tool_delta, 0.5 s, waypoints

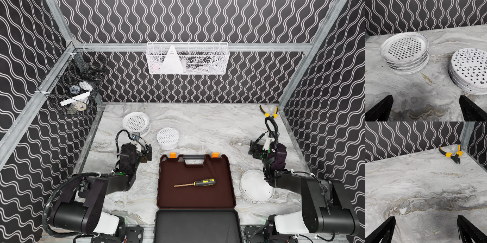R 383 783 502, 10 42 90, 98 12 -16, 86. L -206 787 497, 5 42 91, 99 6 -8, 93. Camera 879, 0 77 64, 100 0 0

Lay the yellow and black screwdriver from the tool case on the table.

R473516439502458489482 L506596453458464526485
